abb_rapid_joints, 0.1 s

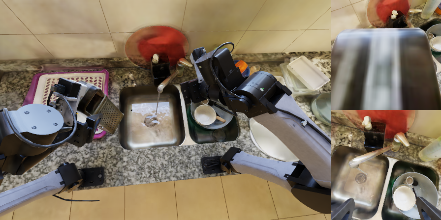R joints 38 70 77 -61 16 16, 266 -159 252, 59 13 -79, 27 -96 4, 92. L joints -60 52 76 -73 -24 -23, 167 169 304, 66 -31 -69, -45 -89 -3, 65. Camera 9 -3 707, 35 -9 -93, -9 -99 6
T_ROB_R: MoveAbsJ [37.7,69.6,76.6,-61.5,15.9,16.2], vmax, fine, tool0;
T_ROB_R: g_MoveTo 92.0;
T_ROB_L: MoveAbsJ [-59.7,51.8,76.4,-73.1,-23.8,-23.2], vmax, fine, tool0;
T_ROB_L: g_MoveTo 64.7;

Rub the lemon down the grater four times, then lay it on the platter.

T_ROB_R: MoveAbsJ [45.0,73.0,74.8,-54.7,21.5,21.3], vmax, fine, tool0;
T_ROB_L: MoveAbsJ [-45.3,51.6,78.1,-70.4,-15.3,-13.7], vmax, fine, tool0;
T_ROB_L: g_MoveTo 24.3;
